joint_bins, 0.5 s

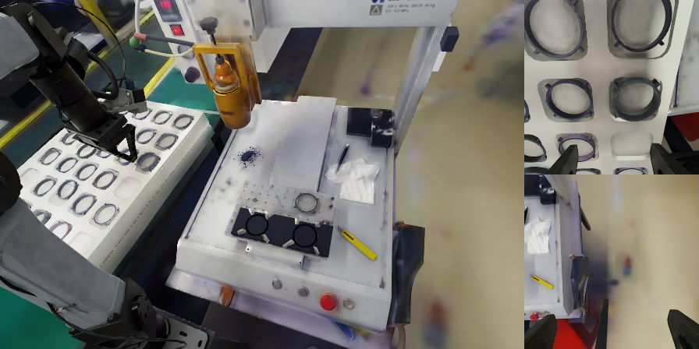R joints -12 76 97 -83 -6 -12, 274 -294 320, 48 0 -88, 2 -100 0, 92. L joints 33 102 93 -81 0 40, 272 429 165, -2 0 -100, -13 -99 1, 60. Camera 58 -17 522, 51 31 -80, 32 -93 -15

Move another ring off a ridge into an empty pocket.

128 128 128 128 128 128 255 120 126 117 137 128 119 169
